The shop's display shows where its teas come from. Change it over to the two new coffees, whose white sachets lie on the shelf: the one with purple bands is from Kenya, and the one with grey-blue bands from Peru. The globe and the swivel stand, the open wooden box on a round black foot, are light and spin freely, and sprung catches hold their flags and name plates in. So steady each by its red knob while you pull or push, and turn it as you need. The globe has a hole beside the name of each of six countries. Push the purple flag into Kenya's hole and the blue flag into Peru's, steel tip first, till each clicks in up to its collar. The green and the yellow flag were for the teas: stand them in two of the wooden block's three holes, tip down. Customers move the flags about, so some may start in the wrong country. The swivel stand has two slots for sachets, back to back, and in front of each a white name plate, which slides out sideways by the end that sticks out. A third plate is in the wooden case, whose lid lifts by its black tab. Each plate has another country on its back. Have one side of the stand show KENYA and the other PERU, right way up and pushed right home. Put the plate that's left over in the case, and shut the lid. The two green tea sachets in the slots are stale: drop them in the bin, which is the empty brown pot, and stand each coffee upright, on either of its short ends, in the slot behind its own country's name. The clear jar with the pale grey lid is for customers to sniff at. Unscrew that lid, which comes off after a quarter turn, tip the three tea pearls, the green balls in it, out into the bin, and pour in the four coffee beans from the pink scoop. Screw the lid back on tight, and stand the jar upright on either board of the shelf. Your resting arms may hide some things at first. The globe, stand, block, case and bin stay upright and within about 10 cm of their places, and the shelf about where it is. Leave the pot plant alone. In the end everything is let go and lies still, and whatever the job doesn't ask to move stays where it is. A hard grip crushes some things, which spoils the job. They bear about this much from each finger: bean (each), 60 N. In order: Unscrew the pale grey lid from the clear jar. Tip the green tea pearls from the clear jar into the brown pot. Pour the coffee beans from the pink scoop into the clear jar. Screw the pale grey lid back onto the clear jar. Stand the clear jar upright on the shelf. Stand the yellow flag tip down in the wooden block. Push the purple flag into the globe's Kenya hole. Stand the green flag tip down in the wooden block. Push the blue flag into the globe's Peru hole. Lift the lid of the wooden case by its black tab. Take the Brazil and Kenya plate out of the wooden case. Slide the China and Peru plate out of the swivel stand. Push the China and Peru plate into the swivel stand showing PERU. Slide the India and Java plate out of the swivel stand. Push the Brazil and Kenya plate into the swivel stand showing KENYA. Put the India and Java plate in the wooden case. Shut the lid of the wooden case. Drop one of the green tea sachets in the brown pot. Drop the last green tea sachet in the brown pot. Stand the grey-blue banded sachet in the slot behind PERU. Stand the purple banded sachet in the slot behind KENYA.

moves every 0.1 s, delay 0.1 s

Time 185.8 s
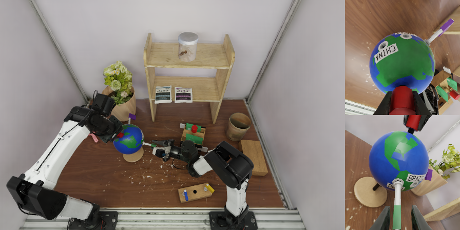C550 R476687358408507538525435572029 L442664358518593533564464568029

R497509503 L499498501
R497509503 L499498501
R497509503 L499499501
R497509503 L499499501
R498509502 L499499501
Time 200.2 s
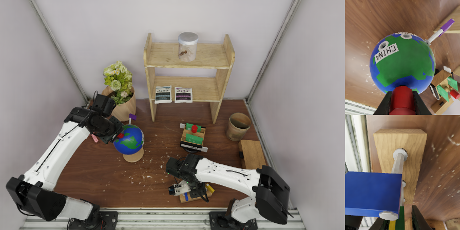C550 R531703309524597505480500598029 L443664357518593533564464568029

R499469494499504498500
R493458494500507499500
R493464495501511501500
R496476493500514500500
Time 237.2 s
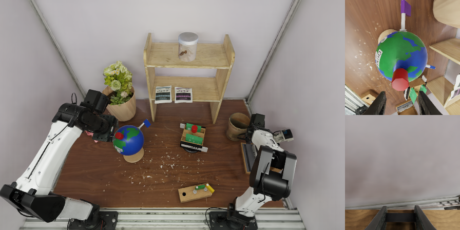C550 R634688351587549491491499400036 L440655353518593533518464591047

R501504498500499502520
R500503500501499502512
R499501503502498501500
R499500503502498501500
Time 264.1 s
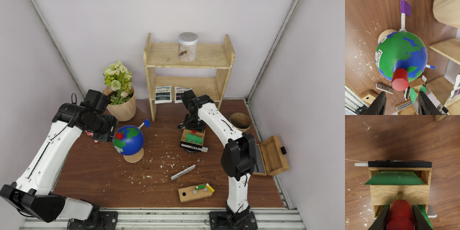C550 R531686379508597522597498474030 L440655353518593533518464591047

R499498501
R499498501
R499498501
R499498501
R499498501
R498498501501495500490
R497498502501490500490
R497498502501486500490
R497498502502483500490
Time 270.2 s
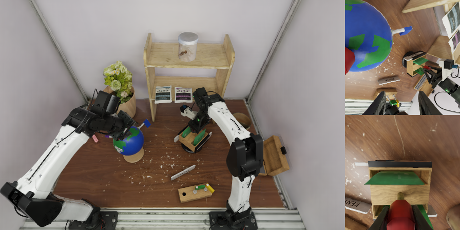C550 R530686379482597516568501574030 L461650356542581542560441554047

L521499509513515499500
L527502512517517500500
L532506515520520500500
L537511518524521501478
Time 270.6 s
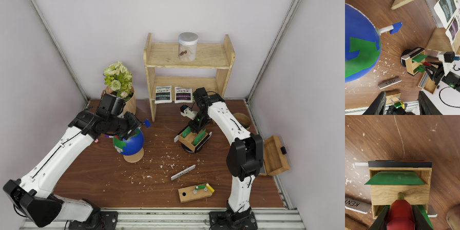C550 R530686379482597516568501574030 L467654358546577544567438540047

L539511521526521501478
L541512522529520502488
L541512524530519502500
L531506521524513501500
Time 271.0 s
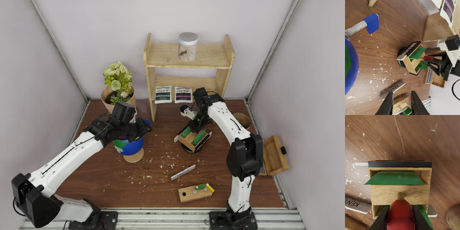C550 R530686379482597516568501574030 L477662361553571546575435514026

L529509522524511502500
L531512520526511503500
L525511516522509503500
L525515515522510505500
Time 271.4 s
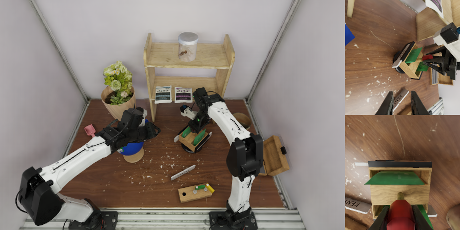C550 R530686379482597516568501574030 L485668363557564552578437492026

L525514516525510506500
L527519514528512508500
L528524511528513510500
L524520512529514510500
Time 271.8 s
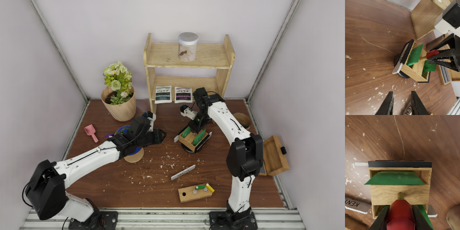C550 R530686379482597516568501574030 L492677365558559556580447473026

L521515513530514510500
L518512513530513510500
L518512512530513511500
L516512511529513512500
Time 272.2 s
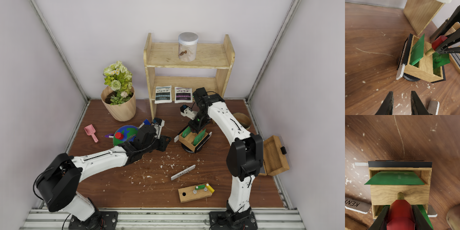C550 R530686379482597516568501574030 L497687366559554560581466452026

L514511511528512512500
L511505509522509508500
L509503508519507506500
L508502507516506505500
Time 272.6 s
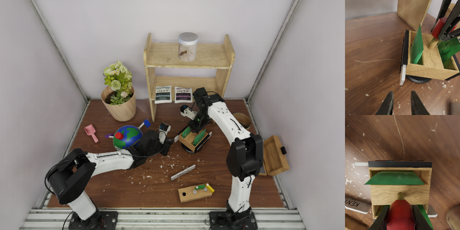C550 R530686379482597516568501574030 L500693368559549563577486438026

L507504506514505505500
L506507504512504505500
L505505503510503503500
L504505502507503502500
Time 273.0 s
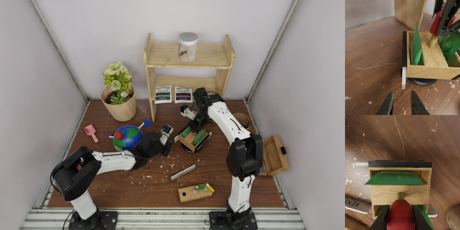C550 R530686379482597516568501574030 L501695369560546566575497434026

L504505501505502501500
L504506501504502501500
L503507500503501501500
L503506500503501501500
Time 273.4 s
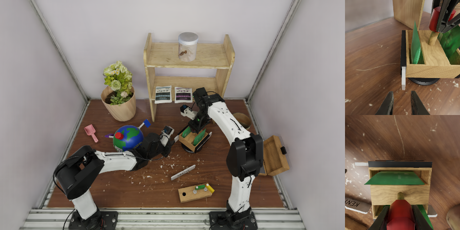C550 R530686379482597516568501574030 L501697369560546566574500433026

L503504500503501500500
L502502500503501500500
L502502500
L502502500
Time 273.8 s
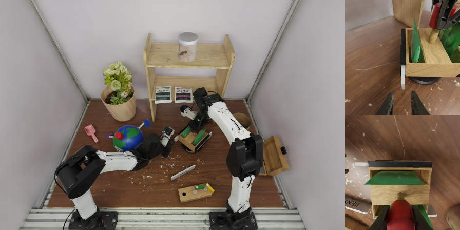C550 R530686379482597516568501574030 L501698369559546566574501433026

L502501500
L502501500
hold
hold
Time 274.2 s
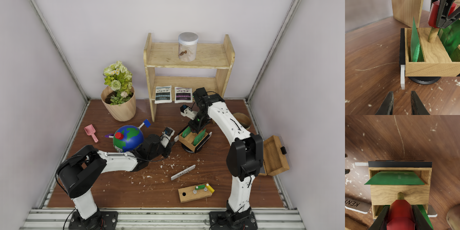C550 R530686379482597515568501574030 L502698369560545566573502432026

hold
hold
hold
hold
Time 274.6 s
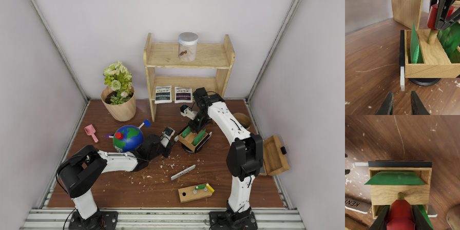C550 R530686379482597515568501574030 L502698369560544567573503432026

L503502504499500499500
L505503508498500498500
L508503511
L511498513499501497500
L513491514500501496500
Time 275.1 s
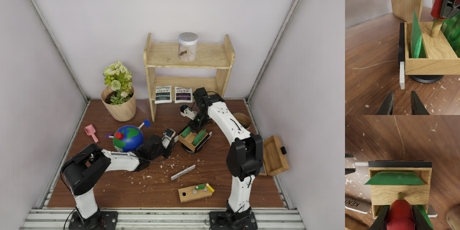C550 R530686379482597515568501574030 L503702370559547566573503432026

L512490513501501495500
L509491511500501496500
L508494511500500496500
L508494512500500497500
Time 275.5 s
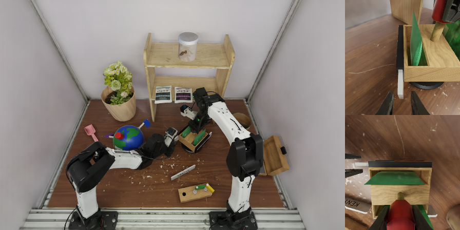C550 R530686379482597515568501574030 L505702372560546565573503432026

L508494512500500497500
L506492510500500496500
L505491508500500496500
L504490507500500496500
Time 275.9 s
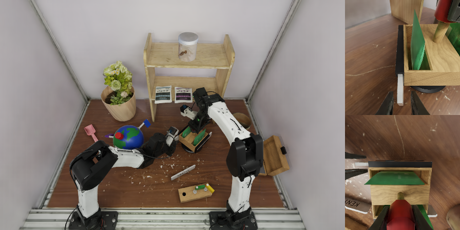C550 R530686379482597515568501574030 L506703373560546565573503432026

L504490507500500496500
L504490507500500496500
L504490507500500496500
L503491505500500497500
L502495502
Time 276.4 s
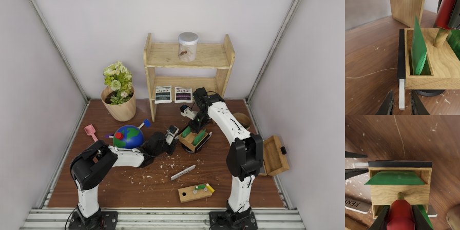C550 R530686379482597515568501574030 L507702375561545566573501432026

hold
hold
hold
hold
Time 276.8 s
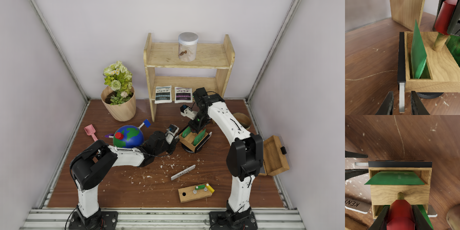C550 R530686379482597515568501574030 L507701375561544565573500432026

L499500500500500500474
L499500500500500500474
L499500500500500500490
L500500500500500501494
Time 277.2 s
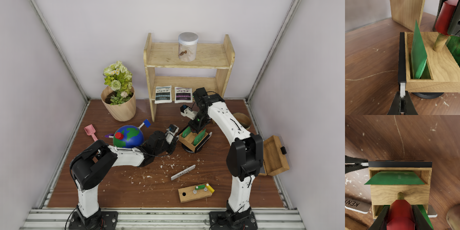C550 R530686379482597515568501574030 L507701375561544565573500432006

L500500500500500501494
L500500500500500500494
R508512496496501496490 L498504498499500502494
R516525492491502491490 L497508497498500503494
R521535489488503488490 L495512495497500504494
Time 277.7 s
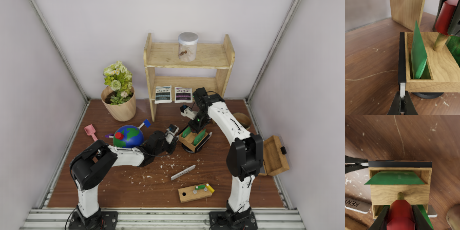C550 R530686378482597515568501574030 L508701375561544565573500431006

R526544487486504485490 L493516493496500505494
R525540492489504486490 L492518490495500506494
R525537496491505487490 L491521488494500506494
R524535497491505487490 L489521485494500506494
R524534496491505487490 L487521483494500506494
R525536495490505487490 L483520479495500506494
R525537493489504487490 L480518476495500506494
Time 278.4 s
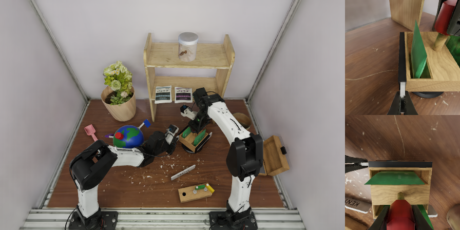C550 R530686378482597515568501574030 L507701375562544565573500431006

R524539492489504487490 L476518473495500506494
R523540490488504486490 L474517472496500506494
R523541489487503487490 L473515470496500505494
R522542487486503487490 L472514470497500505494
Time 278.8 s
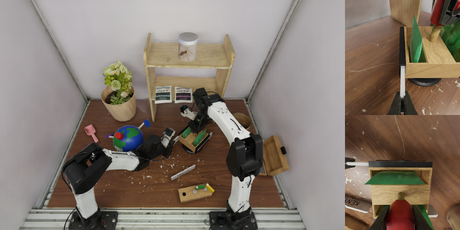C550 R531686378483597515568501574030 L502701369562544564572499431006

R519542485485502488490 L472511470498499504494
R516542482484501490490 L472508471499499503494
R513542480483501491490 L472505472
R511542478483500492490 L473502473500499502494
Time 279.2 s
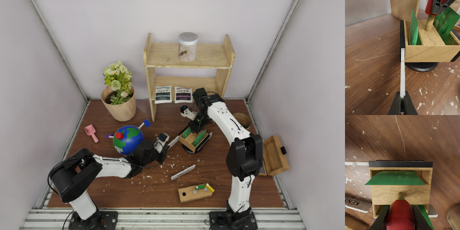C550 R531686378483597514568501574030 L495701362563544564572499431006

R507535483486500494490 L478501478
R504529486489500496490 L484500483
R502524489491500497490 L489500488501499500494
R501521492492500498490 L491499491
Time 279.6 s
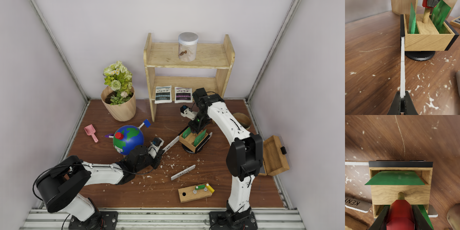C550 R530686378483597514568501574030 L489701356562545564572499431006

R502518493494500498490 L492499492
R502515494494500498490 L494497494
R501513495495500499490 L495496494
R501510496496500499490 L495497494
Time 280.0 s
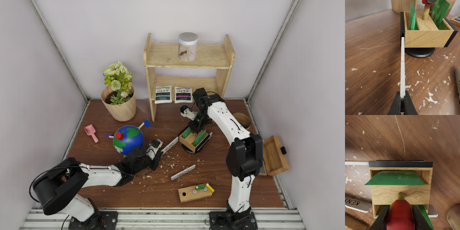C550 R530686378483597514568501574030 L488701354562546564572499431006

R500507497497500499490 L495497495
R500505498498500500490 L495497495
R500505499 L496497495
R500505499 L496497496
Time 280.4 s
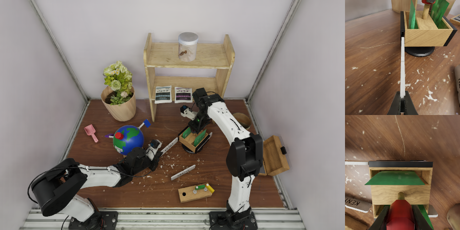C550 R530686378483597514568501574030 L487702353562546564572499431006

R499505498 L497496496
R499505498 L497497497
R499505499 L497497497
R500505499 L498497498
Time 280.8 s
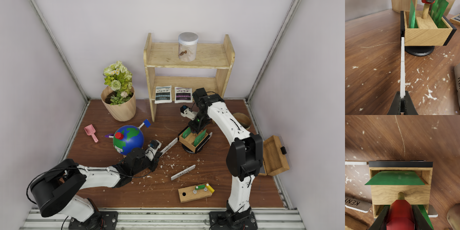C550 R530686378483597514568501574030 L487702353562546564572499431006

R500505499 L500497499
R499504499 L500497500
R499504498 L500498501
R499504498
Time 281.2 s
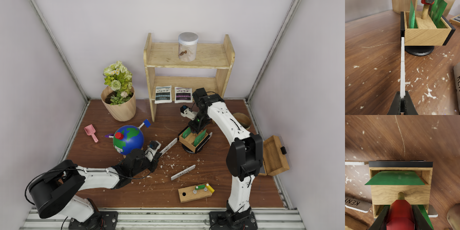C550 R530686378483597514568501574030 L486701352562545565572500431006

R500504499
R500504499
R500504499
R500504498
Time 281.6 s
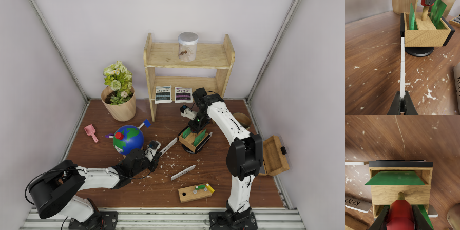C550 R530686378483597514568501574030 L486701352562544565572500431006

R500504498
R500502499 L501504494496502501494
R500501500500500500490 L502508488491505501494
R500501500500500500518 L504508484487507501494
R500501499500500500518 L505508481485509501494
R501501500500500500515 L508505480484509501494
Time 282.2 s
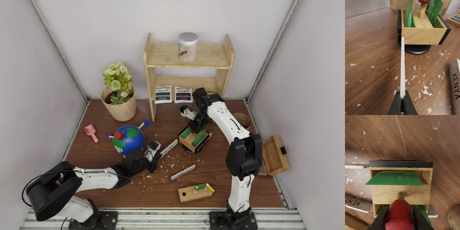C550 R530686378482597514568502574039 L486701350564547561571496429006

L509502481484509500494
L510498479481510498494
L511496475477511497494
R505493495498501498500 L511493476473510496494
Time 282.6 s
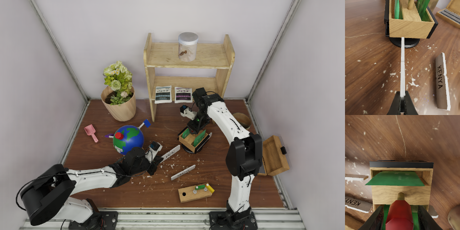C550 R530686378482597514568502574047 L489701345569554549565485425006

R509486491497502497500 L511491477471509496494
R511472489499505495500 L509491479469507497494
R512461487502508493500 L506493480469505497494
R512467488503507493500 L503497483474504499494
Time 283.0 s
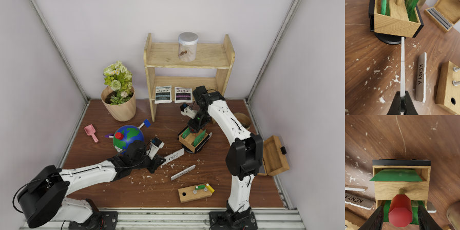C550 R531682378483598514569502572047 L492696341574559532559465427006

R511474486505509491500 L502500485477503500494
R506479482507510490500 L502502487479502501494
R503479481509512489500 L503500489480501500494
R504480481511513489500 L503500491480500500494
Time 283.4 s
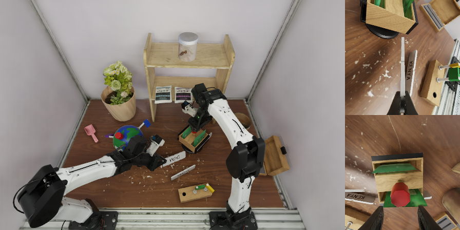C550 R531677375491598518574495567047 L493694339576562520557451434006

R504480476514516487500 L503497491476499501494
R504481469517519486500 L504494492473497501494
R501480463521520486500 L505491492470496502494
R502478463525521487500 L504491489468495503494
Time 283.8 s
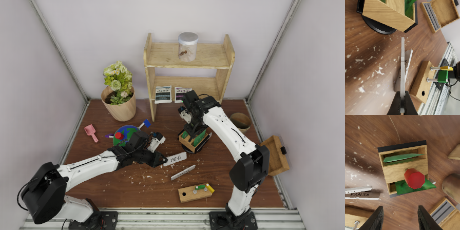C550 R529674364504596526579481558047 L495691339576564512559440446006

R504479465528521489489 L502492488467494505494
R506481467530520491489 L500493486466494506494
R509483479525517494493 L498498487472496505494
R509483480527514498500 L498498486473495506494
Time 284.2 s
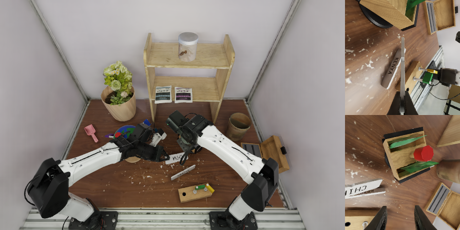C550 R525672350518588543582462544037 L497686339575566502563430465006

R507484477528512500500 L498497485472495506494
R508485478525509500500 L499496487476496505494
R503485476526505503500 L500492486475496505494
R504487475528502504500 L499492484472496506494
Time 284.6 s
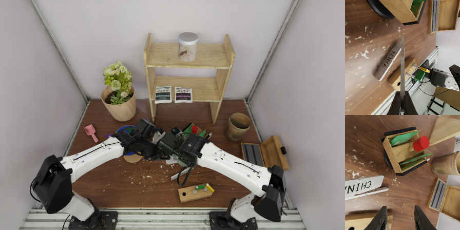C550 R523671340521579558583455532037 L497683337573569494567428482006

R506488481524502503500 L499494486475497506494
R501488480524496506500 L499493484473497506494
R499489481525493508500 L497492482471496508494
R500491482523491507500 L498491483471496507494
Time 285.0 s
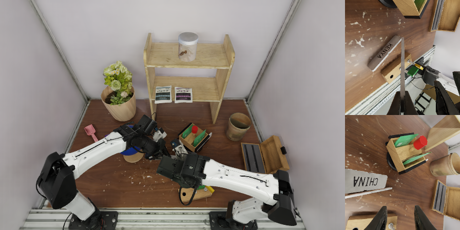C550 R522672331515568571583452528037 L498680336570569485570429498006

R496489488520491507500 L497492484474497507494
R496487496518493507500 L496494483475498506494
R496489496517493506500 L496495484476498506494
R494490495517491506500 L497494485478498505494
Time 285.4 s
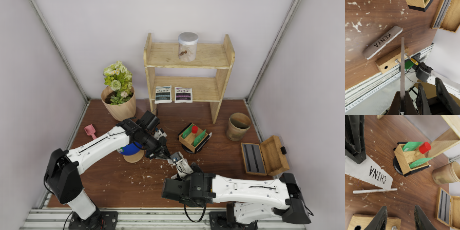C550 R520674324502559580581452533037 L499676334568569476573433512006

R493490496517491505500 L497494487480499505494
R493490497517491505500 L498494488481499504494
R491489497516491505500 L498494489481499504494
R487491496519489506500 L499495490483499504494
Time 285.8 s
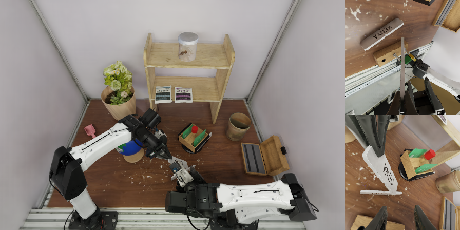C550 R517676320491552585579451538037 L500674333567568469574436521006

R482492495523487506500 L500495493485500503494
R486490498520490506500 L499497493488500502494
R485488502520494506500 L498499493489500502494
R485486504520496507500 L497501492490500502494
